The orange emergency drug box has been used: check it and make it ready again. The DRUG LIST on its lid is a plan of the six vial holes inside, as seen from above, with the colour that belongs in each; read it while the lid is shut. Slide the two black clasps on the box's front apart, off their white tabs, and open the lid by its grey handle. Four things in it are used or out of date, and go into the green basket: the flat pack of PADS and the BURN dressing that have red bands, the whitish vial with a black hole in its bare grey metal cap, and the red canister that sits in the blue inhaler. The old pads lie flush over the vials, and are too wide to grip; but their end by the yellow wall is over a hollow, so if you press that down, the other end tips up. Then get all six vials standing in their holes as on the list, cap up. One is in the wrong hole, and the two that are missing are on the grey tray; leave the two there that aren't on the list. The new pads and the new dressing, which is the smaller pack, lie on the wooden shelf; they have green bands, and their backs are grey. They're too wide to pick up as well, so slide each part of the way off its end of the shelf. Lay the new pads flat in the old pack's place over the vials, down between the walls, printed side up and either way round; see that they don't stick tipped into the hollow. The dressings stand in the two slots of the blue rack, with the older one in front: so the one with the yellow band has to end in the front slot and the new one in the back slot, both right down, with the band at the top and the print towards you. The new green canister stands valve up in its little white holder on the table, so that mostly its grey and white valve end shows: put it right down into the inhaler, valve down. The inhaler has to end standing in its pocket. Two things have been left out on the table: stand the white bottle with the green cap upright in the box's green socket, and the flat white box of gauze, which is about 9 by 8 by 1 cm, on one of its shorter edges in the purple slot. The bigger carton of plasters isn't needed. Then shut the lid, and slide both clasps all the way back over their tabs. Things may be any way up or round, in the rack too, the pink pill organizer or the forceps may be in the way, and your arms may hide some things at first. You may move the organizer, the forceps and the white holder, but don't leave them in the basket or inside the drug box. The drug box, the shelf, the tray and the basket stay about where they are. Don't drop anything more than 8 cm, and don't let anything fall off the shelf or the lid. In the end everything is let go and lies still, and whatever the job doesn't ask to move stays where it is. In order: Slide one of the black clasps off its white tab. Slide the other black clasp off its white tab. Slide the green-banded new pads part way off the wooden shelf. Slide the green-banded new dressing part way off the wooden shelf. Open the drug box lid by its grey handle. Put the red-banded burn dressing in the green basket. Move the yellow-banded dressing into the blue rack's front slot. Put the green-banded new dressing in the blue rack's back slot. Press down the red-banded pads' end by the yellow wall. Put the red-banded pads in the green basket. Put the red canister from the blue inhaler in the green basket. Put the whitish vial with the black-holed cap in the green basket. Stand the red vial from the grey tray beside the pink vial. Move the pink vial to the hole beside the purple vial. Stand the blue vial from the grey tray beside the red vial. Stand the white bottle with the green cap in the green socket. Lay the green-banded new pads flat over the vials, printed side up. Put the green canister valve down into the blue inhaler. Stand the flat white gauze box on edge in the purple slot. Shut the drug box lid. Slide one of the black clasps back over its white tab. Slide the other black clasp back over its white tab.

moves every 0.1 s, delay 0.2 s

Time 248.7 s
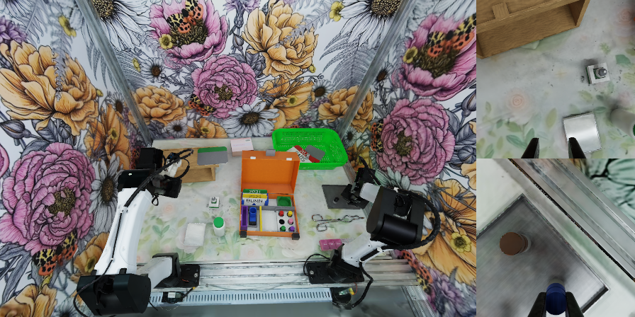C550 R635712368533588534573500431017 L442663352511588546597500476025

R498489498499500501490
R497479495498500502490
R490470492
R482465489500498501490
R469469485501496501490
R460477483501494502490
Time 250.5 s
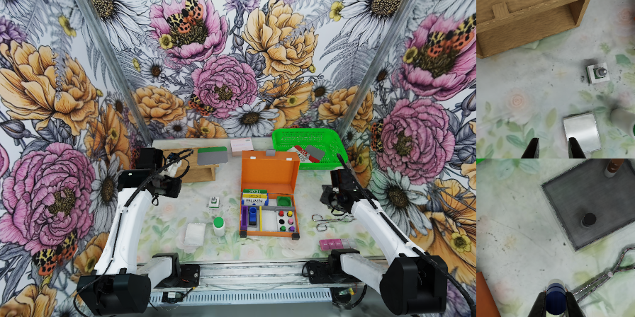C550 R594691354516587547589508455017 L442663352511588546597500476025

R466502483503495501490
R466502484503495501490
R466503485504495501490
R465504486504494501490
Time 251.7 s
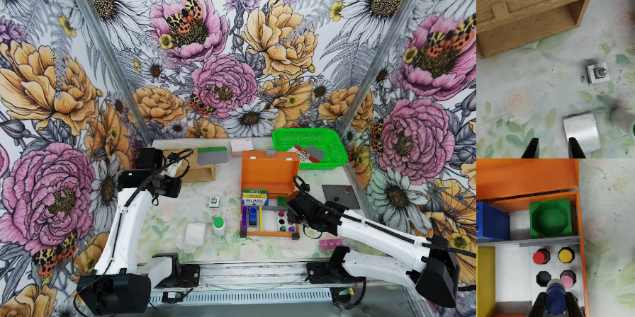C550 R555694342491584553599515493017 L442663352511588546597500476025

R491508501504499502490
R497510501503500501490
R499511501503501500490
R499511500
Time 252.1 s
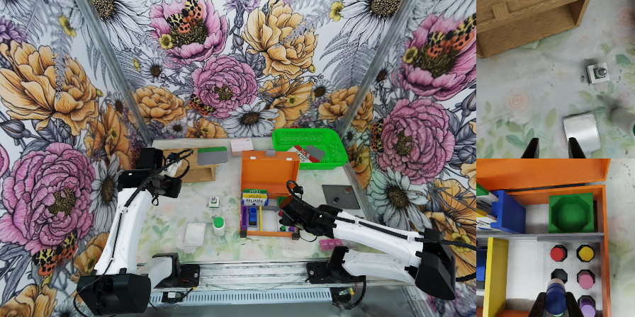C550 R551696341488583555599517497017 L442663352511588546597500476025

R498511500
R499511500
R500510500
R501507501
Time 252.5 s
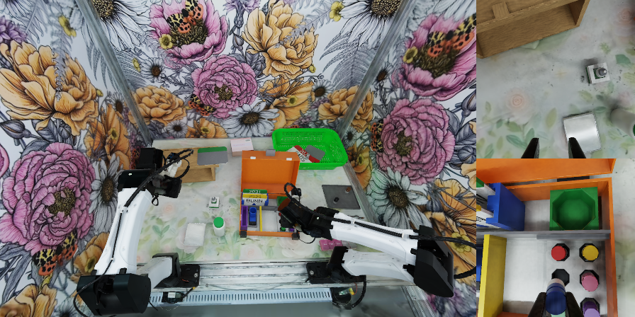C550 R550699341488583554599516497017 L442663352511588546597500476025

R501504501
R502503501
R503503501
R503503500
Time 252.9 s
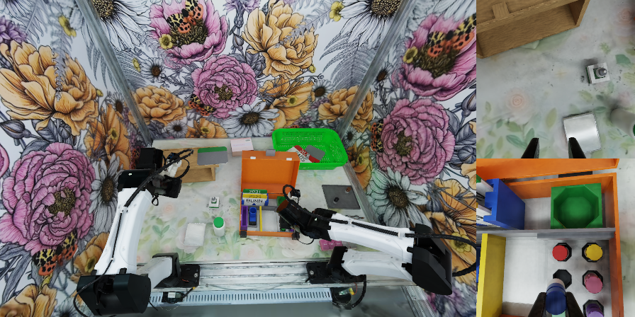C550 R549700341487583555598517497017 L442663352511588546597500476025

R504503500
R503502500
R502500501
hold
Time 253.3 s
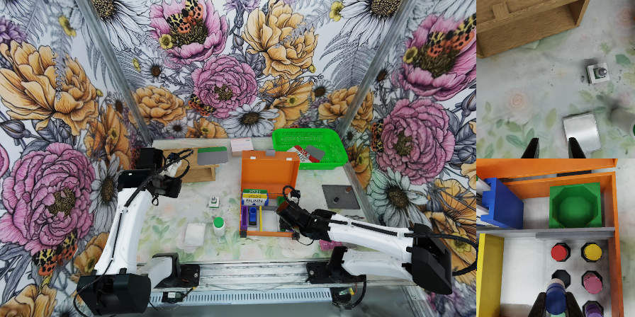C550 R550701341488582556599516497017 L442663352511588546597500476025

hold
hold
hold
hold
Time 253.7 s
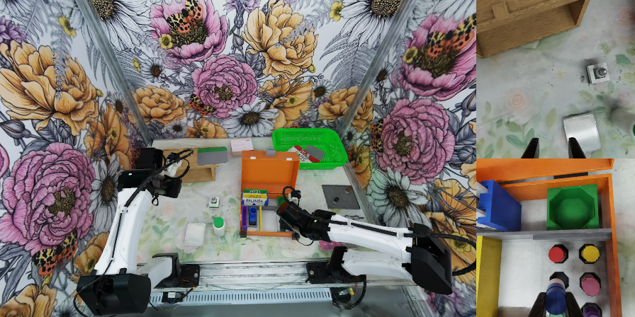C550 R550701341489582557599516496017 L442663352511588546597500476025

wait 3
R499506499497499497490
R498510499496499496490
R498511499496499495490
R497510499496499495490
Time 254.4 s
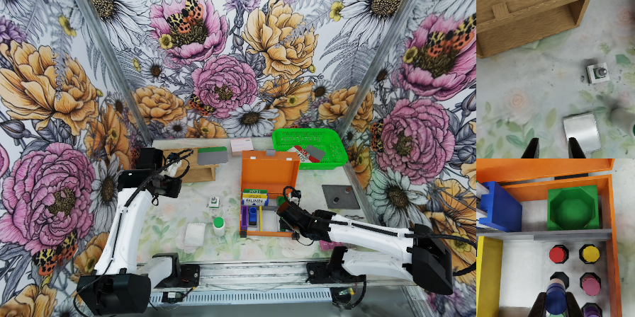C550 R550702341490582556599515496017 L442663352511588546597500476025

R495507500496499496490
R495506502497500497490
R494505503497500497490
R493504503497500497490
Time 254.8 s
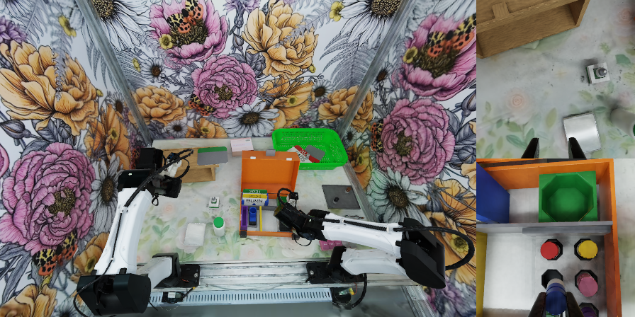C550 R551706340495585552600508496017 L442663352511588546597500476025

R493504504497500497490
R493501503
R494499503
R495497502
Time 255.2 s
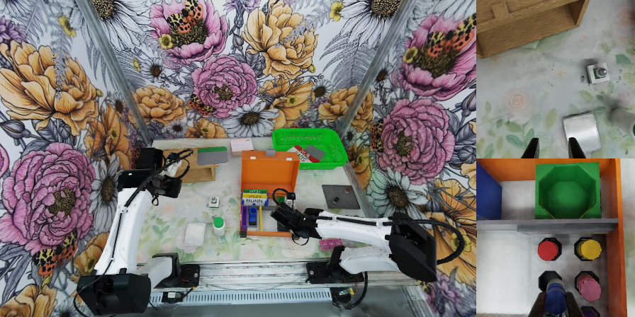C550 R551709340498586550600504496017 L442663352511588546597500476025

R495498502
R495498502
R495498502
R496498501
R498499500
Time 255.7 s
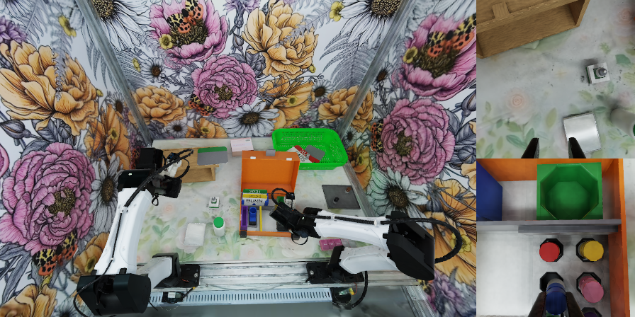C550 R550708341498586550600504496017 L442663352511588546597500476025

hold
hold
R501501498
hold
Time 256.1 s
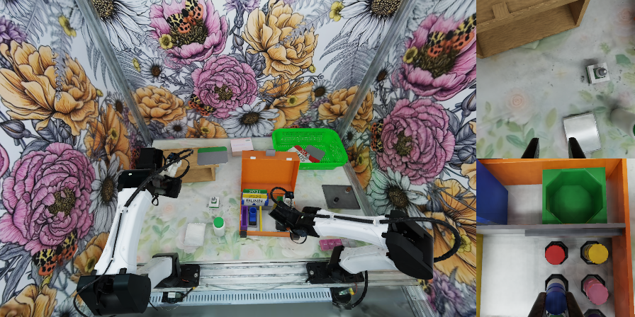C550 R549708341498586550600505496017 L442663352511588546597500476025

hold
hold
hold
hold
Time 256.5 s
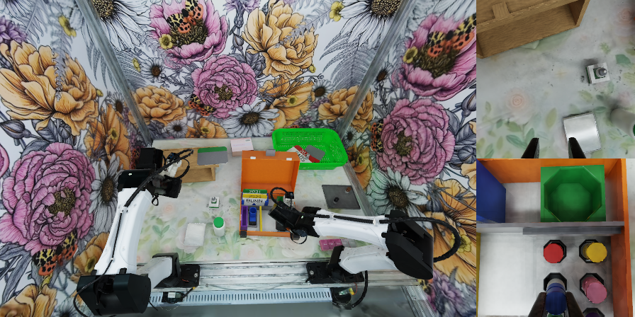C550 R549708341498587550600504496017 L442663352511588546597500476025

hold
R499500501
hold
R499501501
R499501502
R499502502499500499490
R499503502
R499504502499500499490
R500505501499500498490
R500506502499500498490
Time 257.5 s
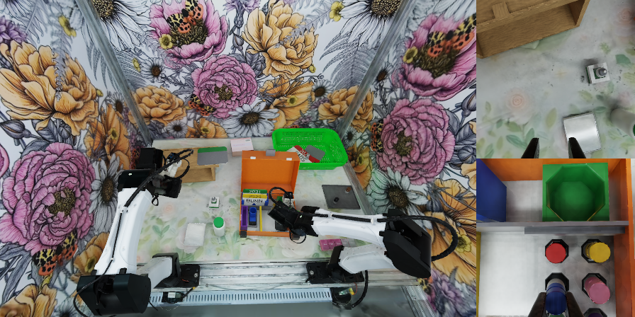C550 R549709341499587549600503496017 L442663352511588546597500476025

R499506502499500497490
R500508501498500497490
R500509501498500497490
R500505501
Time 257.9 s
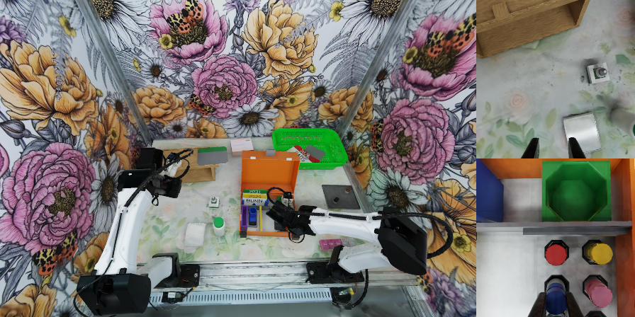C550 R549710341502588547600500496017 L442663352511588546597500476025

R500503501
hold
hold
R501501500499500499514 L511505491501504500540
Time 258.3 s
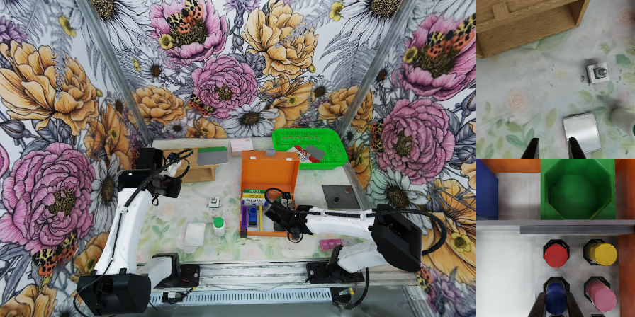C550 R549711341503588547600499496017 L442663352511588546597500476025

R503502499499501499508 L522510482501508500540
R503502499499501498507 L526510479502509500536
R506494493498501497500 L529509480504509500516
R508486488498501496500 L528511482504508500509
